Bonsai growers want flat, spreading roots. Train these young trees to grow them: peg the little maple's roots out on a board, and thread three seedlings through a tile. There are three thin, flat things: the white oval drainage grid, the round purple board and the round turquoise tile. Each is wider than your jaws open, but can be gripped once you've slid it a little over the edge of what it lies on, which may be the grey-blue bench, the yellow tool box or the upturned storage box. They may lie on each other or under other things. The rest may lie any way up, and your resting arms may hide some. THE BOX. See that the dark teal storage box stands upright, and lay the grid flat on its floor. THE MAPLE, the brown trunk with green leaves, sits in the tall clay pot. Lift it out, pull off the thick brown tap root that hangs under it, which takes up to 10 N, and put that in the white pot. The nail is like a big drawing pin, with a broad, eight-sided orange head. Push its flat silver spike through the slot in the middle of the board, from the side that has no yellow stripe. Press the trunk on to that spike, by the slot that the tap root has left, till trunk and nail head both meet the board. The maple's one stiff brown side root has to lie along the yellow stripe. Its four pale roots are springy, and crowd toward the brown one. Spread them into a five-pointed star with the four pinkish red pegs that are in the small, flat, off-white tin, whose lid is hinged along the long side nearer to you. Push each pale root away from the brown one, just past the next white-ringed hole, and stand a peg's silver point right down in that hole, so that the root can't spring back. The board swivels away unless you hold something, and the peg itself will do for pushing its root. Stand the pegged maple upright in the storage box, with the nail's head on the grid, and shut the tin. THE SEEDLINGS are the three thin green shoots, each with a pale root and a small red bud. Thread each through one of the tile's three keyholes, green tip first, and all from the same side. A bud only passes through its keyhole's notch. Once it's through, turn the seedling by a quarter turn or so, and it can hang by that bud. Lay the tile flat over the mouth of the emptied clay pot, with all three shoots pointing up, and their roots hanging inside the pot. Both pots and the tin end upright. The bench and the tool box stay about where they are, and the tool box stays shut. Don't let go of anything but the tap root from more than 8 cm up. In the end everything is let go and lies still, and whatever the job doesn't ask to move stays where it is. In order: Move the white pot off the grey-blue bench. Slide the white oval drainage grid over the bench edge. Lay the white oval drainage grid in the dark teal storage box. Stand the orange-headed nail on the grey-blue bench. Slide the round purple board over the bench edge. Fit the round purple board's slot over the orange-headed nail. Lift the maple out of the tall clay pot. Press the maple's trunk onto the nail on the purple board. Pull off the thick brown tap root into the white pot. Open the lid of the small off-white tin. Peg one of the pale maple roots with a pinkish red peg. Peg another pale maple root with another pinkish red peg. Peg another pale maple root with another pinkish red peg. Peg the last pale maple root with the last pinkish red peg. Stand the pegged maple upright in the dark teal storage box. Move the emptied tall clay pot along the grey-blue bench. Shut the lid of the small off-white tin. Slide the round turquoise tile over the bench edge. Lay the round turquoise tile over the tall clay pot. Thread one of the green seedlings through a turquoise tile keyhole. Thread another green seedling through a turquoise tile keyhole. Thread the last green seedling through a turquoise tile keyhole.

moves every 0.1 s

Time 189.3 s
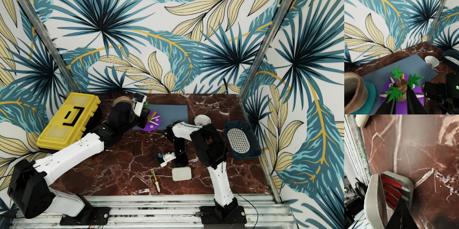C551 R517719330508582444493557582000 L475652382547537580586500450015

R500500508504499501500
R499500508505499501500
R499500505503499501500
R499500504502500501500
R499500506503499501500
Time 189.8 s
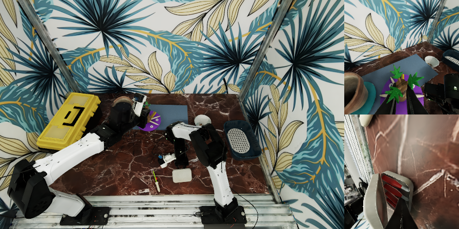C551 R517719328508580440494560580000 L475652382547537580586500450015

R499500508505499501500
R499500511506499501500
R498500512507499501500
R498500512507498502500
R498500512507498502500
R498500513507498502500
R498500512507499502500
R498500512507499502500
R497500512507499502500
R497500511507499502500
R497500511506499502500
R498499510505499501500
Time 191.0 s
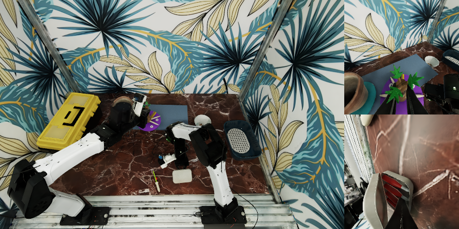C551 R518719328509579440494561579000 L475652382547537580586500450015

R498499509505499501500
R498499508505499501500
R498499507504499502500
R498499507504500502500
R498499506503500501500
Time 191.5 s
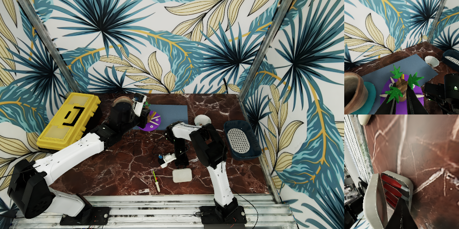C551 R518719329509581442494559581000 L475652382547537580586500450015

R497499504
R497499503
R498499502
R498499502
hold
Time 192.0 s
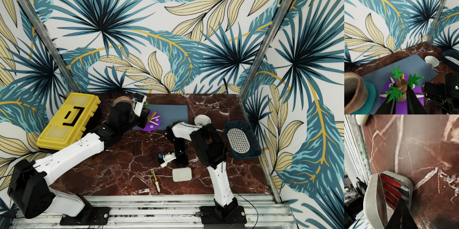C551 R517719330509582443493557582000 L475652382547537580586500450015

hold
hold
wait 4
R499498499503501502509
R499496498506501503509
R500496496508500503517
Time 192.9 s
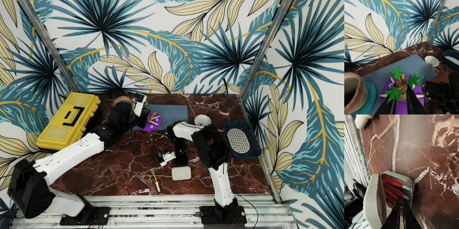C551 R516718332506586449492551585010 L475652382547537580586500450015

R501497493508500501511
R503496489506500499515
R505497487505500499510
R506497486505500499515
R506497486504500498510
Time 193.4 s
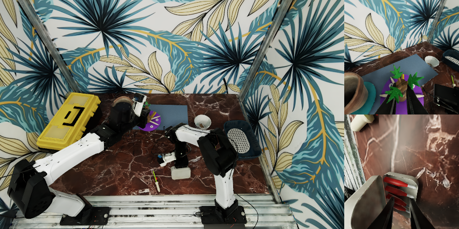C551 R515717332502593462490538592033 L475652382547537580586500450015

R506497485504500498515
R507497484504500497510
R509497481504500497515
R509497480504500497510
R509497479501500497515
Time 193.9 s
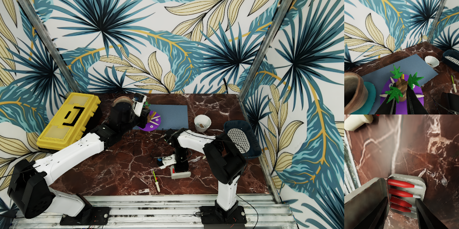C551 R515717331500597475489525596056 L475652382547537580586500450015

R510496479498500497510
R511496478496500496515
R512495476494500496510
R512495475493500495515
R512494474493500495510
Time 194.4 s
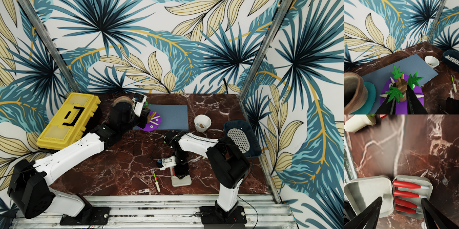C551 R514717330499598479489520597078 L475652382547537580586500450015

R513494473492500495515
R514494472492500495510
R513495475492500495505
R513496476492500495500
R513497477492500495481
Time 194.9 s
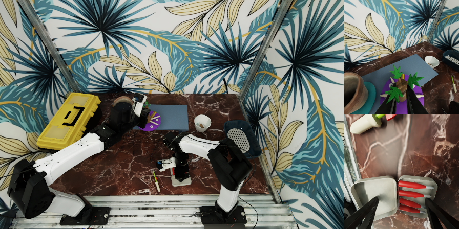C551 R514716329499598480490520597086 L475652382547537580586500450015

R514497478491500495481
R513496478492499495489
R513496479492499495500
R513496479492499495500
R511496482492500496500
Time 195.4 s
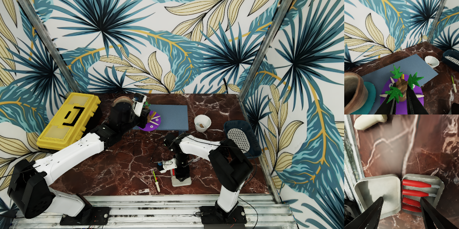C551 R515716327501598479490521597071 L475652382547537580586500450015

R508483490493500497500
R505471497495500498500
R502460505
R499454511
R501467507
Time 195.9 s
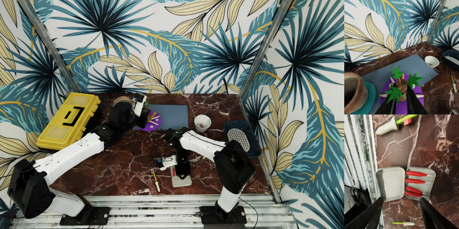C551 R516705327502597476490525596071 L475652382547537580586500450015

R504482502
R505494498497500498500
R503497499
R501497502
R500498503
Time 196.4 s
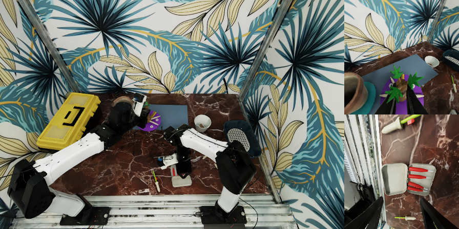C551 R517702326504596473490527596071 L475652382547537580586500450015

R500498504
R499499503
hold
hold
hold
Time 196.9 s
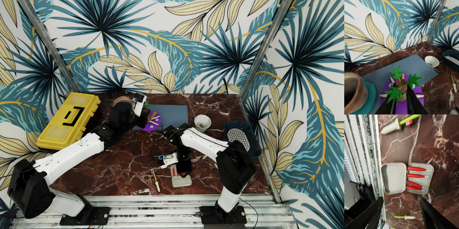C551 R517702326504596474490527596071 L475652382547537580586500450015

R500502501501508500460
R500503501503516499460
R501505502504523498464
R501506502505527498483
R500506503506528499491
